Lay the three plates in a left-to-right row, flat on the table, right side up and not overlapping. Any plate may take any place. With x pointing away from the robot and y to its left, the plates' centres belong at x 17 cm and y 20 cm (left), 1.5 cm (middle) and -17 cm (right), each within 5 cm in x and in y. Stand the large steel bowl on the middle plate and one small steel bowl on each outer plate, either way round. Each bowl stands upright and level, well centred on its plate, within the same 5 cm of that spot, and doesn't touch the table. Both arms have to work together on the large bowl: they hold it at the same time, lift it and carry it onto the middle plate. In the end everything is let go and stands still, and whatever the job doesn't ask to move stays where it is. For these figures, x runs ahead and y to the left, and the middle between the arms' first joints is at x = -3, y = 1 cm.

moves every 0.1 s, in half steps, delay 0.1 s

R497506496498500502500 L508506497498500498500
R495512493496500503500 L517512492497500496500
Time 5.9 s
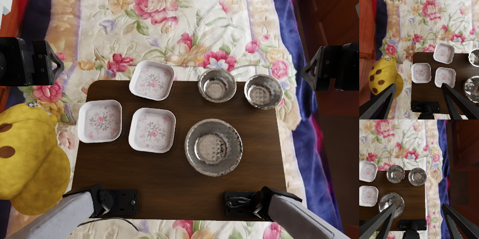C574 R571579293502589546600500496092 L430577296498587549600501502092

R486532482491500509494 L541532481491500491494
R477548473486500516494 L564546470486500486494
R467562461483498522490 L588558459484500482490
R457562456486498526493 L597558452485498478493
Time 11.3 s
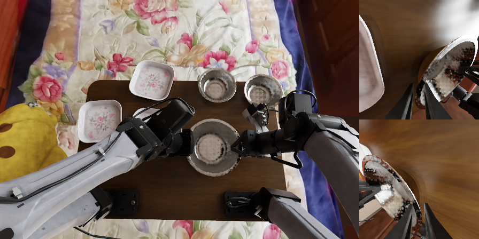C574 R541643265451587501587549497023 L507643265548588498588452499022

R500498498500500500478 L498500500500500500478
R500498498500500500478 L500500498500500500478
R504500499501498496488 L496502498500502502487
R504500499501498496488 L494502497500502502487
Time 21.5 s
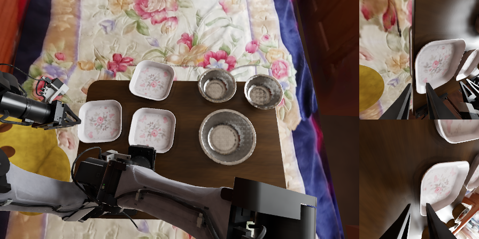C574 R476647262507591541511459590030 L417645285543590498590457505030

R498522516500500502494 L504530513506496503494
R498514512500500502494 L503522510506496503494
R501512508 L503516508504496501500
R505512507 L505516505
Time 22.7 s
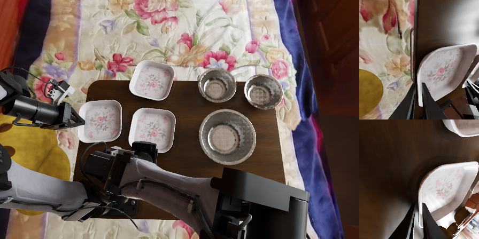C574 R476650264506591541511458590015 L417649287542591501591458505014

R498498498500500500486 L502498500500500498486
R498498498500500500486 L500498498500500500486
R499500496 L498500498500500500495
R497502490494500501500 L493502495
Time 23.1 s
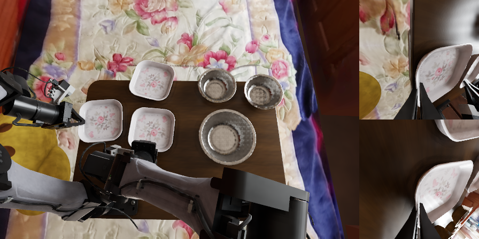C574 R476649266507589544511455589005 L418649287544590502590456505005

R497504490492500501500 L493502495
R497504490494500501500 L495502495
R497498492498500502497 L496496498498502500496
R497492492502500500497 L497490496499502496496
R507470493514500500497 L503468492500502484496
R517448490529498498497 L509448489500504472496
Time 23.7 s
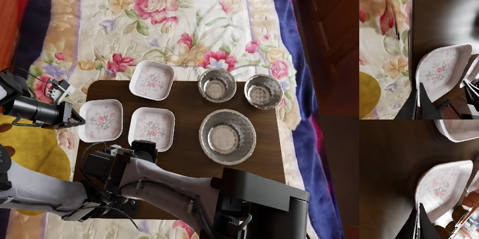C574 R476649266507589545511454588005 L418648287546589502589454505004

R559448479529492498497 L544448469500508470496
R603454467525486497500 L577458450499512476500
R622468474520486499500 L607470435499514476500
R606474488520488505500 L613470436503512480500
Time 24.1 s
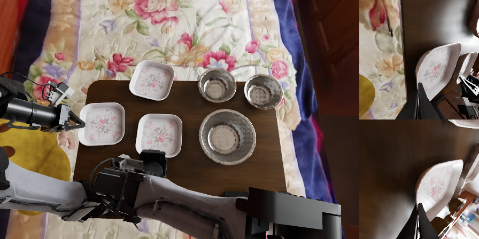C574 R490647258508586551503449586003 L424646281554584497584446504002

R564476504519490509499 L588472461508508487498
R535478511519494511499 L559480479509504489498
R508476515517496508499 L532484500509500491498
R498476518517498508499 L519484509509496493498
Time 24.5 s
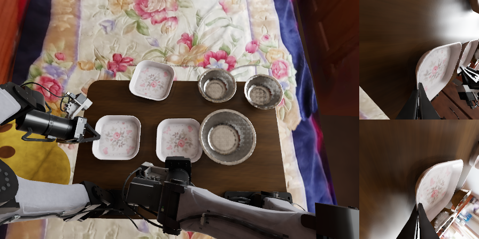C574 R500647256505585552501448585003 L435646274556582493582443500002

R496474518515498506499 L515480512511496495498
R496474518515498506499 L515480510509496493498
R498474518515498506499 L515478510509496493498
R498474518515498506499 L515478510509496493498
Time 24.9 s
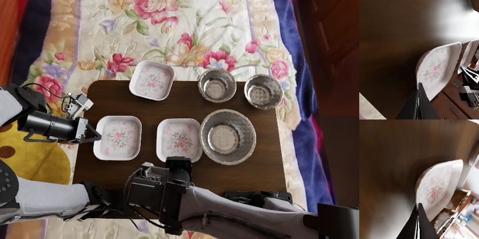C574 R500647256505585552500448585003 L435646274557582495582443500002

R498474518515500506499 L513480508507498495498
R496478516514500504499 L510486503
R498488512510500501499 L506492499
R499494506506500501499 L504496497
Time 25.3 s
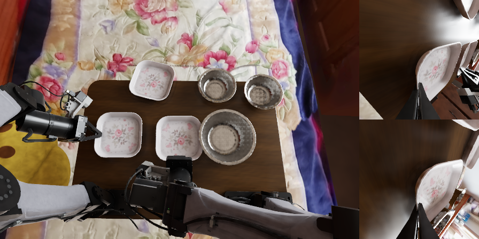C574 R500644258503582556501443583003 L436644276558582499582442498002

R498496504 L503498494
R500498500 L503498494
L501498494
L501498496
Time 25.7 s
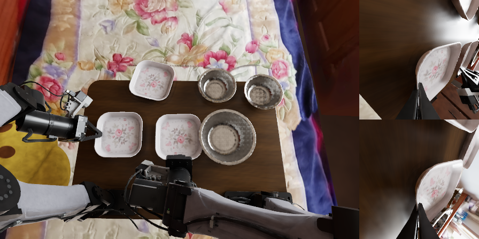C574 R499644259502581558501442582003 L436644276558581498581442498002

hold
hold
hold
hold
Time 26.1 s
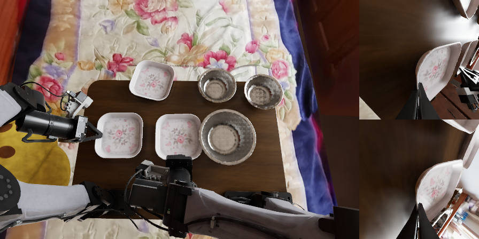C574 R499644259502581558501442581003 L437643275559581498581441499002

hold
R500512498500502500499 L498512502
R502520498 L500522502
R502530500 L500532502
R500534502 L500540502
R498532502 L500544502
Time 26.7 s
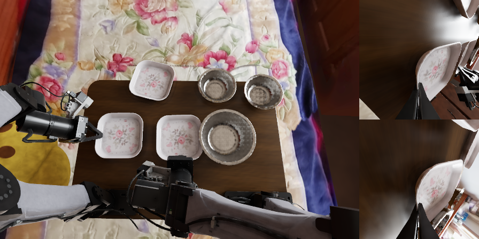C574 R500646258501581558501442581003 L437644275559581497581441499002

R498530502 L498540504
R500526502 L495532505
R500522502 L495526505
R502518502499504496517 L497524506504502502516
